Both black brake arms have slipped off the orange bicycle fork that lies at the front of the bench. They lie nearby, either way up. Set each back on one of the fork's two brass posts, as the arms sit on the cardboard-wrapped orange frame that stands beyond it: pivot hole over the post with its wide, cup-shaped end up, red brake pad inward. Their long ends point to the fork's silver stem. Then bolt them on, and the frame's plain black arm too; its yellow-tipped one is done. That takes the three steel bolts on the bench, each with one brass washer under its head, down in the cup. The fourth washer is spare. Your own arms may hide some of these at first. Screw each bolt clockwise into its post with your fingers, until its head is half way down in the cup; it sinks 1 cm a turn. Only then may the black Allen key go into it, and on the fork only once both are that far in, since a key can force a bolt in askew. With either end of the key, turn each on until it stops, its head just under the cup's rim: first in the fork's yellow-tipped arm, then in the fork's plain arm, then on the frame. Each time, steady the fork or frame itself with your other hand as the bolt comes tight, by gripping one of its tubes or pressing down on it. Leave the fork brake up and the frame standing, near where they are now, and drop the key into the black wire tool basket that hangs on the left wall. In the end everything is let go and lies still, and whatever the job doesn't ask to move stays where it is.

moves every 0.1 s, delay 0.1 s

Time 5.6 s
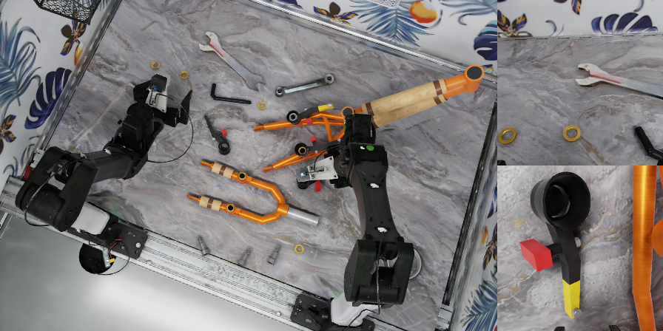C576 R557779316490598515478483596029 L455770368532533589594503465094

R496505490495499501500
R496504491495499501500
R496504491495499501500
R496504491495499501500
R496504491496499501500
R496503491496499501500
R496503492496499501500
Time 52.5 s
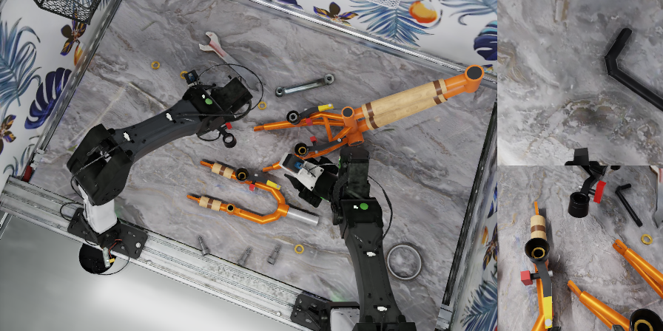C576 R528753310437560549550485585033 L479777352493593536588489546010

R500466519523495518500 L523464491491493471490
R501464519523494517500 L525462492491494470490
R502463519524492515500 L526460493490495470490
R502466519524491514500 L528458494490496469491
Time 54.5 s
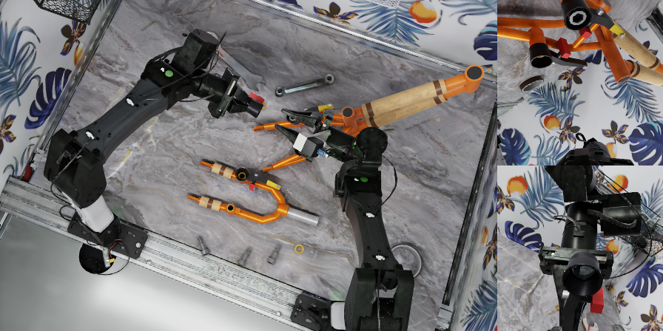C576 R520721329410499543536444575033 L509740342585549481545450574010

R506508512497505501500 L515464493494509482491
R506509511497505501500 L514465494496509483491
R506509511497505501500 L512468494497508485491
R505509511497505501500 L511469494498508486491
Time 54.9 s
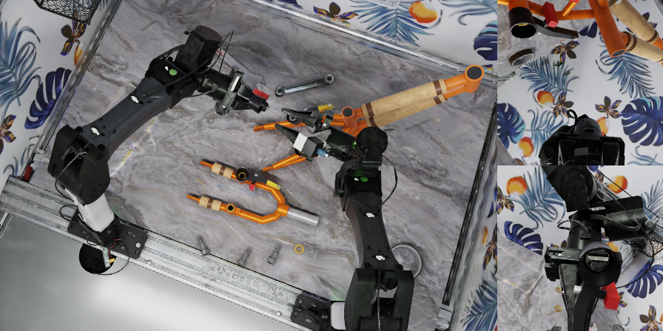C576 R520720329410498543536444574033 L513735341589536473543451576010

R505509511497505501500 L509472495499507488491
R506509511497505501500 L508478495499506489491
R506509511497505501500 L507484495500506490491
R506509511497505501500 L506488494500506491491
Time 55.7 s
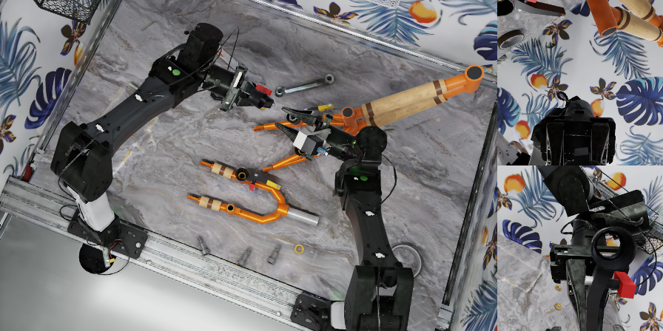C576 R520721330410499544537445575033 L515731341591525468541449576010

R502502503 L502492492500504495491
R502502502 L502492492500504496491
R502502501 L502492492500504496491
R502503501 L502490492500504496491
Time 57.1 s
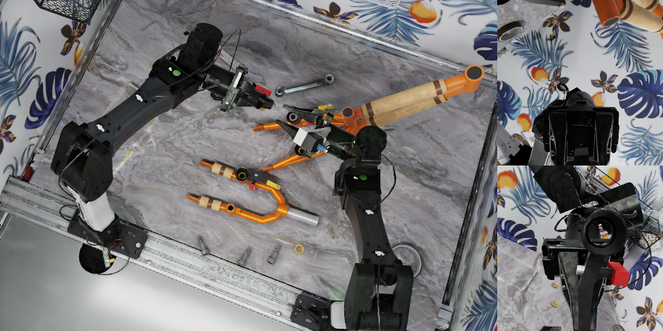C576 R521722332412498547540446574033 L515730340591522465541448575010

R500503499 L501496499
R500503499 L501496500
R500503499 L501496500
R500503499 L501496500
R500503499 L501496500
R500503499 L501496500
R500503499 L501496500
R500502499 L501496500
L501496500
L501497500
hold
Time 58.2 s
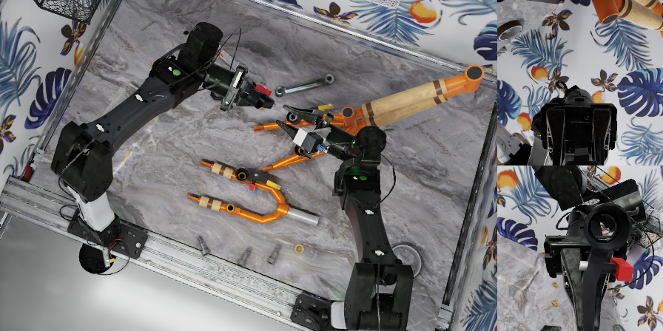C576 R521722332412499547540446574033 L516729340591522465541448575010

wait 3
R498501504500499500500
R495503507499498500500
R490503512
R487499514
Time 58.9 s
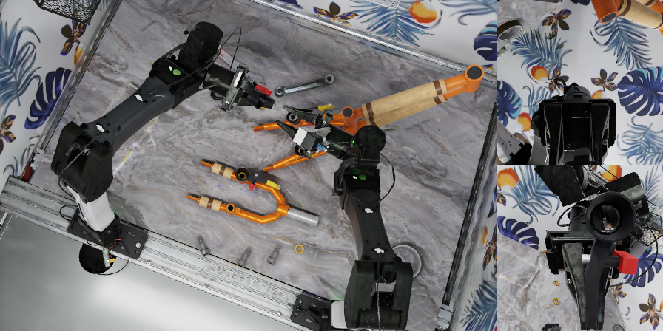C576 R521724332412499547540447575033 L516729340591521465541447574010

R485494512502497500500
R485492509
R487493508
R488493507
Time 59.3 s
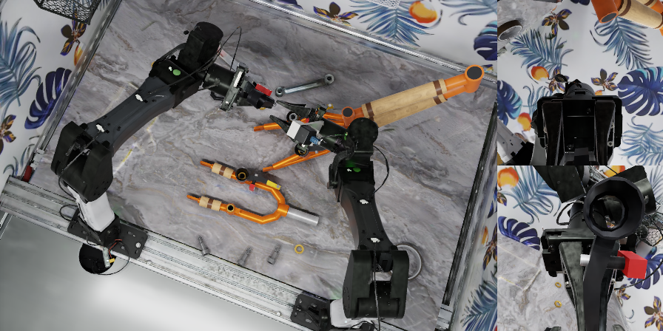C576 R517725336411500545539448576033 L516729340591521465541447574010

R490493506
R490493506
R490494507
R488495507
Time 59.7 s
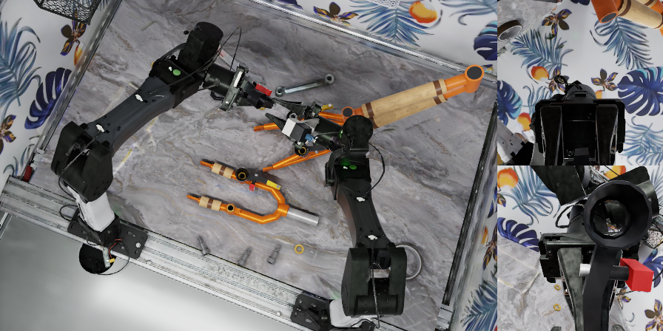C576 R515725337411499545539448576033 L516729340591521465541447574010

R491495506
R493495504
R496494503
R496494503
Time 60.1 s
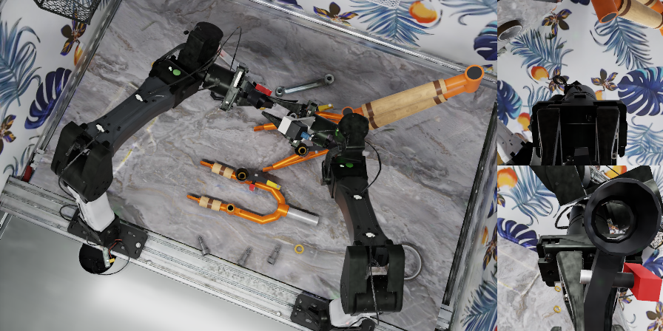C576 R513725338411499545539448576033 L516729340591521465541447574010

R496494503
R496494503
R496494502
R496494502
R496494502
R496494502
R496494502
R496495502
R497498501
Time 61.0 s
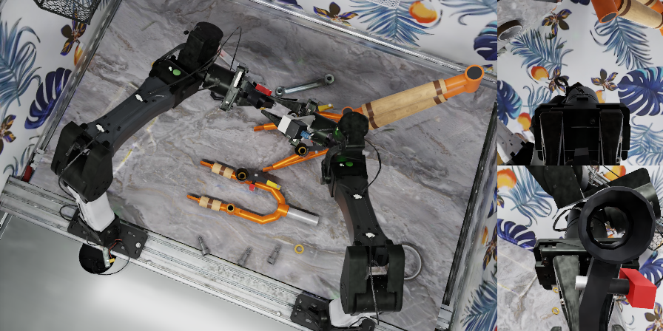C576 R513724338411499545538447576033 L516729340591521465541447574010

hold
hold
hold
R500498501
R500496501
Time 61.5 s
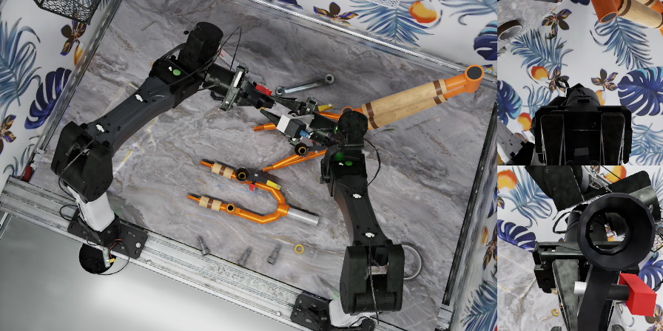C576 R512724338410499544538447576033 L516729340591521465541447574010

R500496500
R501497500
hold
R500498499
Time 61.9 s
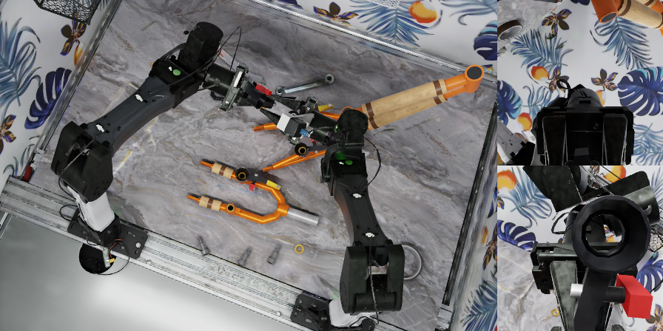C576 R512723339410499544538448576033 L516729340591521465541447574010

R500498499
R501498499
R500498499
R500498499
R500497499
R501498499
R501498499
R500498499
R500498499
R500497499501500500468
R500497499501500500468
R501498500501501500487
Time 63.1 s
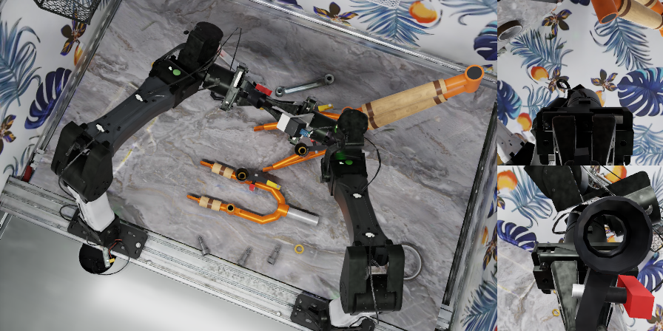C576 R512723339410499544538448576012 L516729340591522465541447574010

R501498500501501500489
R501498500501501500489
R501498500501501500489
R501498500
R501498500
R501498500
R501498500
R501498500
R501498500
R501498500
R501498500
R501498500
R501498500
R501498500
R501498500
hold
L500501499500500500523
L500501499500500500523
L500501499500500500517
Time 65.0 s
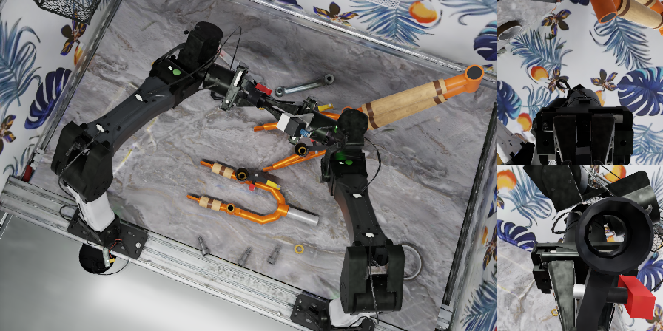C576 R512723339410499544538447576012 L516729340591521465541447574014

R499499496
R499500496
R499500497
R499500497 L496501502
R499500497 L493500503
R498504491498498497490 L485498506
R497509486496499494490 L478496508
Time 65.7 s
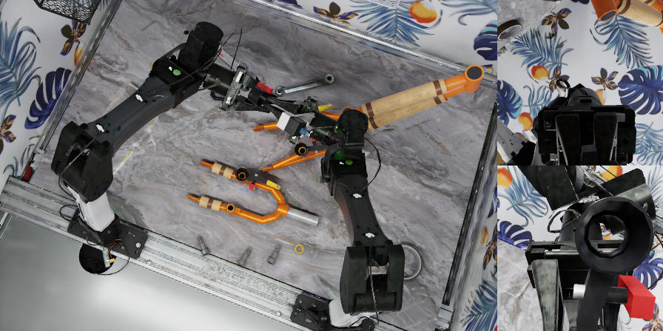C576 R513723339411499546539447575012 L516729340591521464541446574032

R496518476491500489490 L471493511
R494527469487501485490 L468490514
R493527473488500487490 L476490510
R493534471485500486490 L485495504
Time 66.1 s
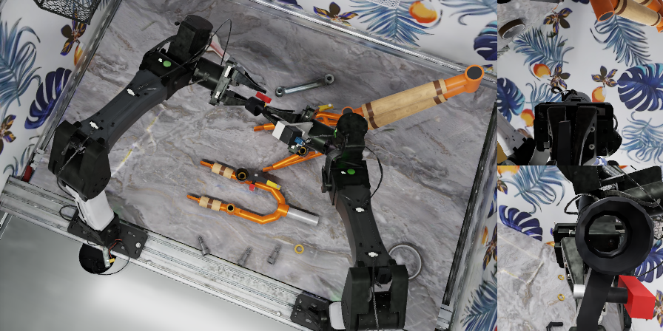C576 R512725333413510548536447576012 L509727343591521464541446574032

R494542469483500484490 L491498500
R495537473485500486490 L494498501
R494535469485499485490 L494497502
R495535466484500484490 L495497503
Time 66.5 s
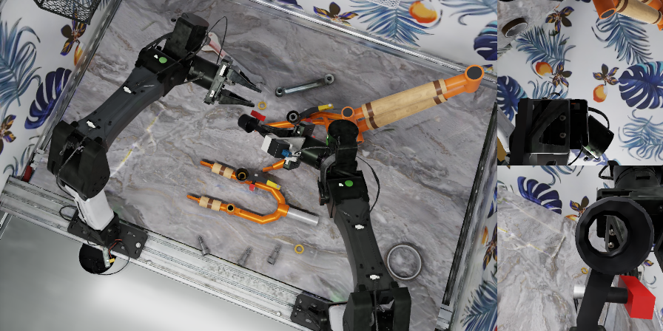C576 R511733326417528549531451581012 L507727343591521463542446573032

R495531471486500487490 L495497504
R495532467485500486490 L495497504
R496535466484501485490 L495497504
R497530470486500488490 L495496504
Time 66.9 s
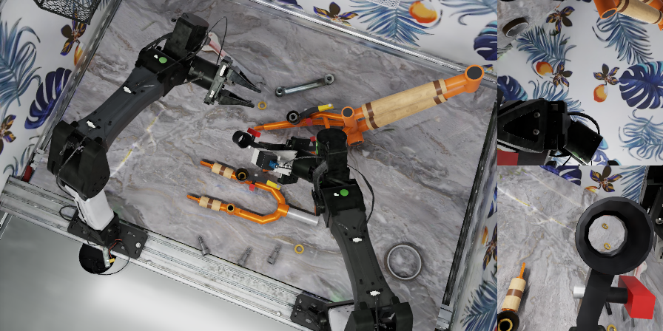C576 R510740318424545546526456586012 L507727342591521463542446573032

R496530467485500487490 L495496504
R497532466484501485490 L495496504
R496527470486500488490 L495496504
R497529467485501486490 L495496504
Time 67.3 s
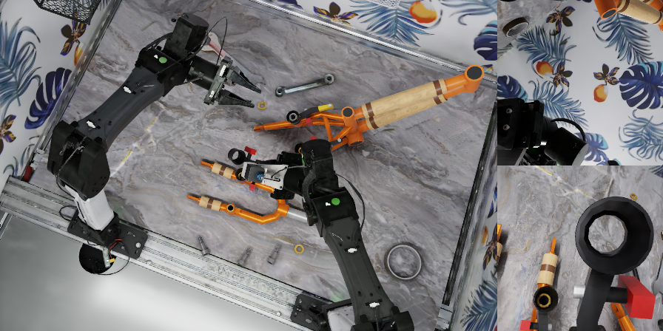C576 R508748309433561541522463590012 L507727342591521463542447573032

R499531465484502485490 L495496504
R498526469486501488490 L496496504
R499528467485502487490 L495496504
R500530466483504486490 L495496504
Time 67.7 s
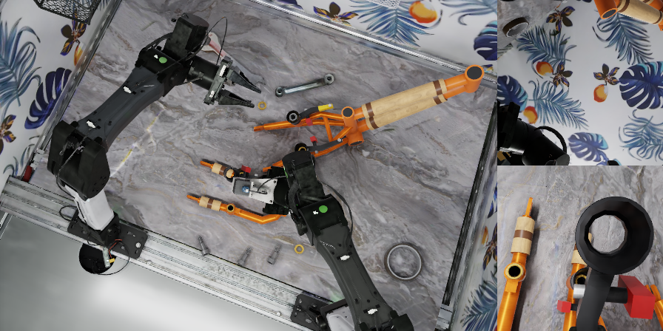C576 R507756301443575535518469594012 L507727342591521463542447573032

R499525470485503489490 L495496504
R500527470485503489490 L496496504
R501529473485504489490 L495496504
R500526476486503491490 L496496504
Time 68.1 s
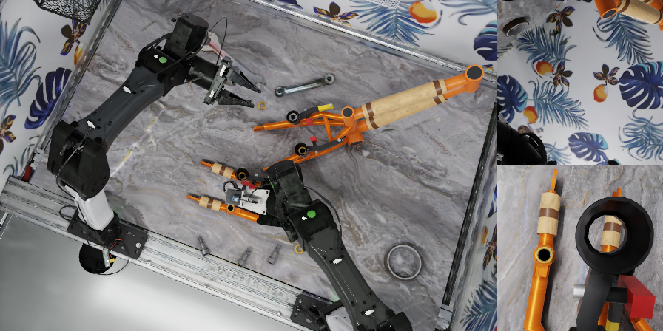C576 R507762294455584529516476596012 L507727342590521463542447573032

R500527480486502492490 L496497504
R501528485486502493490 L496496504
R500529486486501494490 L496496504
R499523487488500496490 L496496504
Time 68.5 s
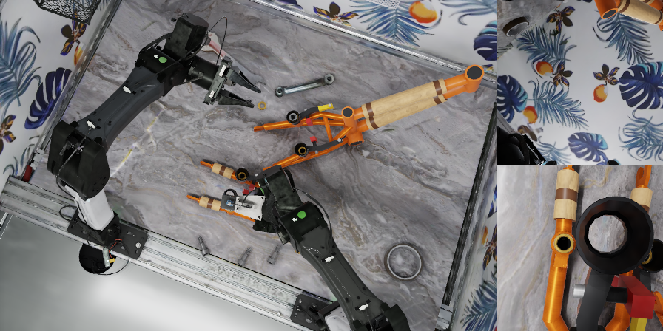C576 R507767290463590523517482597012 L507727342590521463542447573032

R499519488489500497490 L496496504
R498517489490500498490 L496497504
R498518489490500498490 L496497504
R498518489490499498490 L498498502
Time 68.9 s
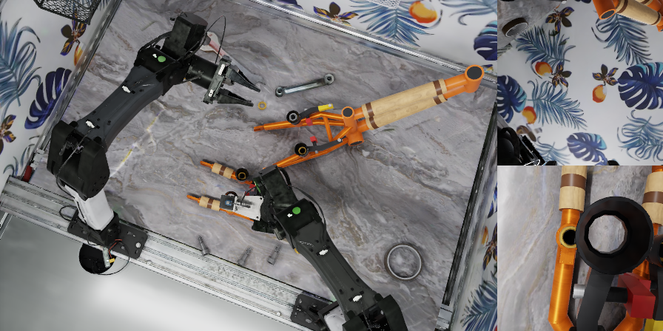C576 R508771290466592519517486597012 L507727343591521464542447574032

R498518489490499498490 L499498501
R498519489489499498490 L499498501
R497516489490499499490 L499498501
R497512490492499500490 L499498501
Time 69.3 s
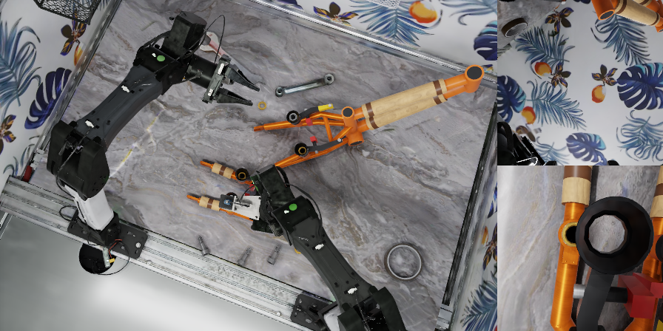C576 R508774289468593516517489598012 L506727343591521464542447574032

R497508490493499500490
R497507490493499500490
R497507490493499501490
R497507490493499501490
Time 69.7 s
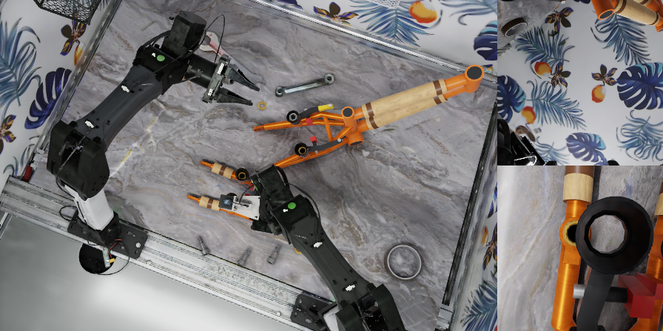C576 R508775289469594515517490598012 L506726343591521464542447574032

R497507490493499501490
R497507490493499501490
R497507490493499501490
R497506491493499501490
R497504492495499501490
R497501495497499501490
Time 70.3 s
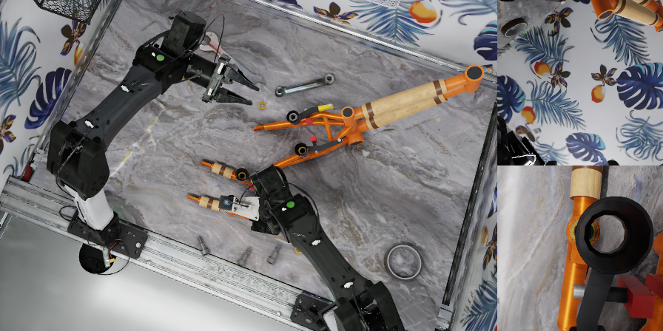C576 R508777288469594512517493598012 L506726343591521464542447574032

R497499497
R497499497
R497499497
R497499498
R497499498
R497499498
R497499498
R497499498
R497499498
R498499499
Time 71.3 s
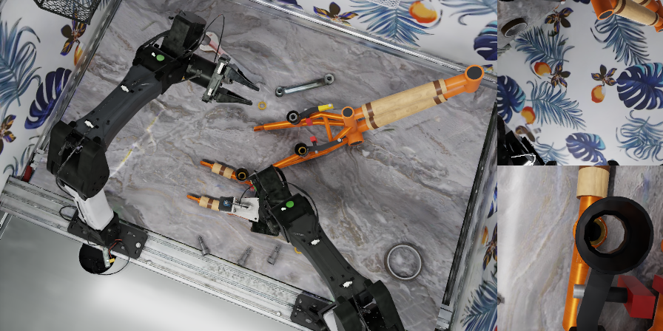C576 R508777287469595510516495599012 L506726344591521464542447574032

hold
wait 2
R501498499500501500490
R503496498500502500490
R504497497499503500490
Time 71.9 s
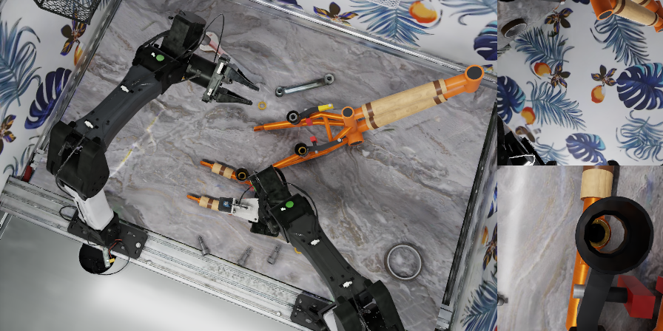C576 R508777286469595509516496599012 L506726344591521464541447574032

R505497497499503500490
R504500498499502500490
R504502498499501499490
R504504498498501499490
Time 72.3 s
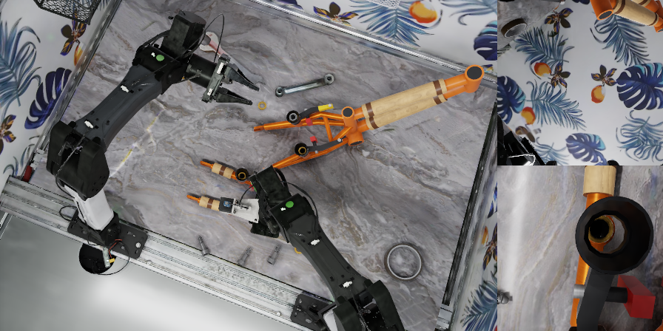C576 R508777286469595508518497598012 L506726344591521464541447574032

R504506498498501499490
R503506499
R503505499
R503504499
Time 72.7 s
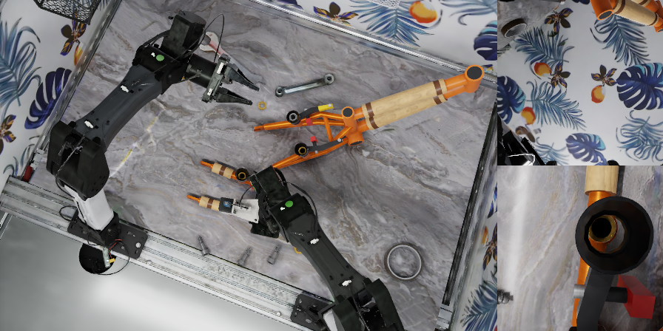C576 R508778285470595507518498598012 L506726344591521464541447574032

R503503499
R503503499
R503503499
R503503499
R503502500
R502501500
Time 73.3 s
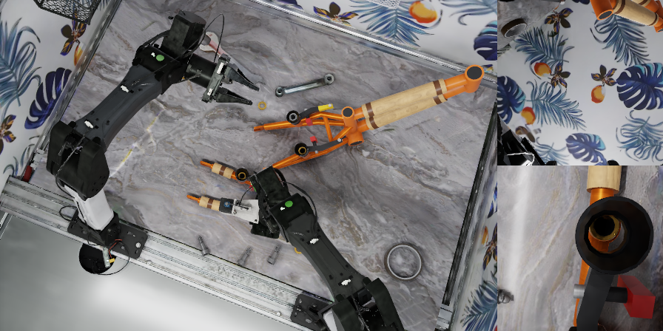C576 R508778285470595506518499598011 L506726344591521464541447574032

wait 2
R501498501
R501495502502501501490
R500492502
R500490502503501502490
R501492502
R501495501502501501490
R501499501501500500490
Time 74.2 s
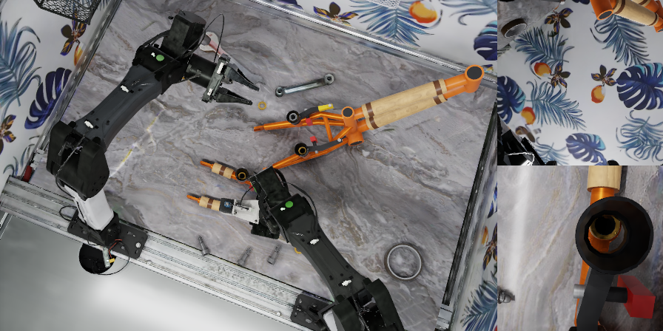C576 R508778285470595507518499598011 L506726344591521464541447574032

R501501501500500499490
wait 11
R500499502
R500499502
hold
R500499502
R500499502
R500499502
R499499502
R499498502
R500499501
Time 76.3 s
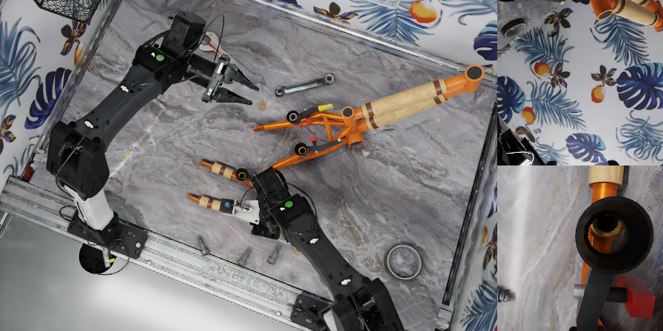C576 R509779284471596506519500598011 L506726344591521464541447574032

R500500501
R500502501499500500490
R500504500
R500505500498500499490
R500504500
R500505500
R500506499498500499490
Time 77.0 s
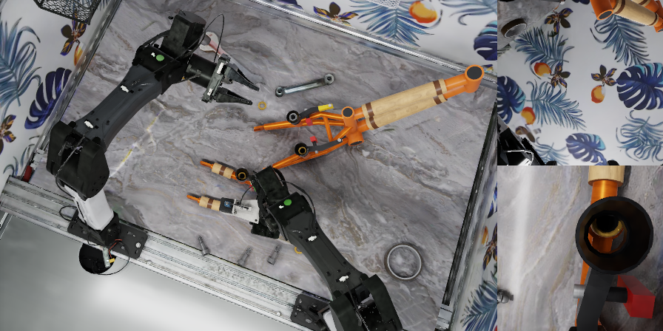C576 R509780285472596505519501598011 L506726344591521464541447574032

R500508499
R500510499
R501511498
R501513498
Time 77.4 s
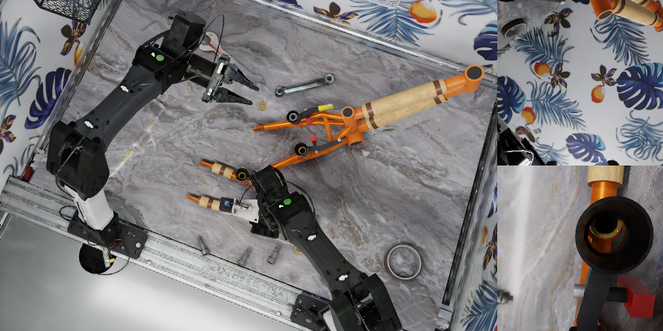C576 R509780285472596505519501598011 L506726344591521464541447574032

R501513498
R501513498
R501513498
R501513498
R501513498
R501513498
R501513498
R501513498
R501513498
R501513498
R501513498
R501513498
R501513498
R501511499499500499490
R501509499500500500490
R500504500502500501490
R500499500503500502490
R499494501505500503490
R499489502507501503490
R499489502506501503490
R499491501505500503490
R500496500503500502490
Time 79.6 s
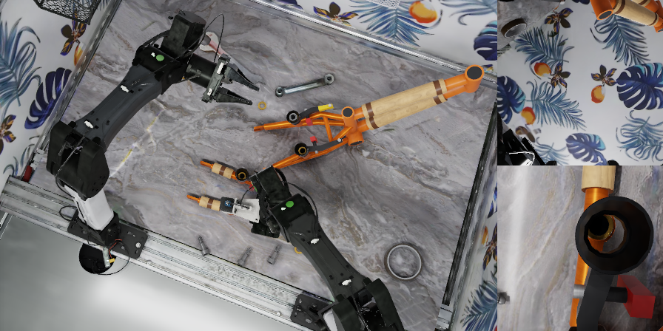C576 R509778286470595508519498598011 L506726344591521464541447574032

R500498499
R500498498
R500498498
R500498498
R500498498
R500498498
R500498499
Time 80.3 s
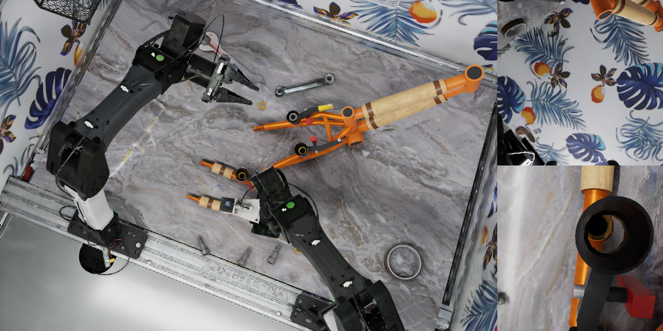C576 R509778286469595509519497598012 L506726344591521464541447574032

R499498500
hold
hold
hold
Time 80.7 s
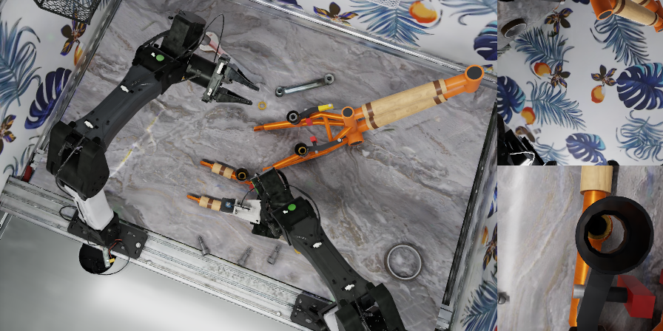C576 R509778286469594510519496598012 L506726344591521464541447574032

R500497500
R500494499499500500490
R500494499
R500495499498500499490
R499497500497500499490
R499499501497500499490
R498502501497500499490
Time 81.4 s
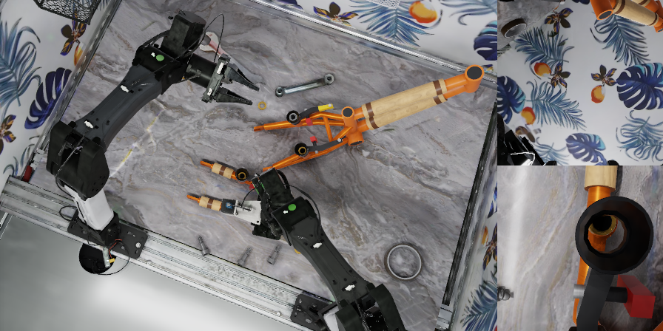C576 R509777285469595509519497598012 L506726344591521464541447574032

R499506500496500498490
R499505500496500498490
R499504501497500498490
R499501501
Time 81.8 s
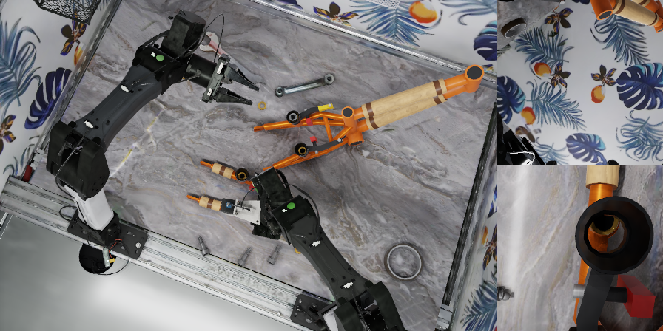C576 R509778285470595508519498598012 L506726344591521464541447574032

R498501502
R499501502
R499501502
R499501502
R499501502
R499501502
R499501502
hold
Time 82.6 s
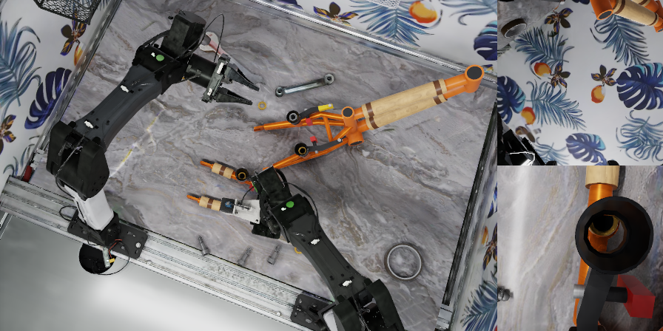C576 R509778285471595507519499598012 L506726344591521464541447574032

hold
hold
hold
R500497500500500501490
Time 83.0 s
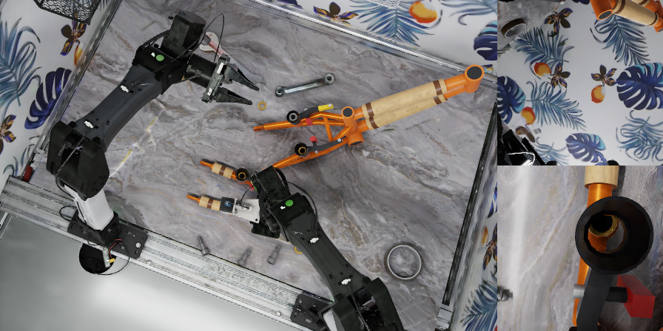C576 R509779285471596506519499598012 L506726344591521464541447574032

R499494500502500501490
R499492501503500502490
R498490501504500503490
R498492501503500502490
R499496500502500501490
R499500500501500501490
R499502499500500500490
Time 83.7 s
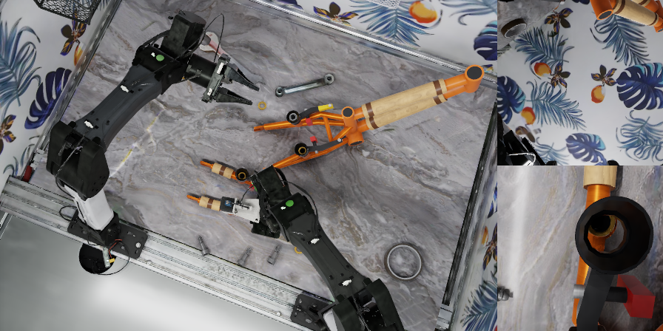C576 R509778285471595507519499598012 L506726344591521464541447574032

R499502499
R499502499
R499502499
R499502499
R499502499
R499502499
R499502499
R499502499
R499502499
R500502499
R501502499
R501502499
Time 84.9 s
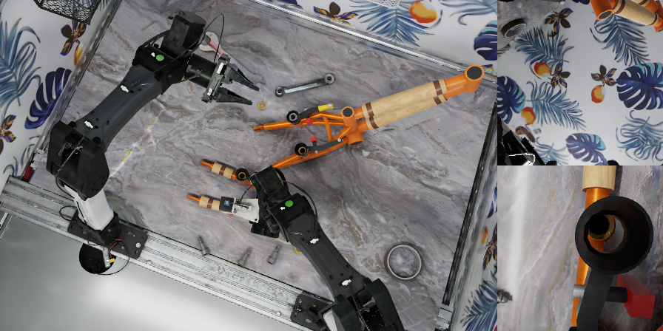C576 R509778286471595507519499598012 L506726344591521464541447574031

R501502498
R501502498
R501502498
R501502498
R501502498
R501502498
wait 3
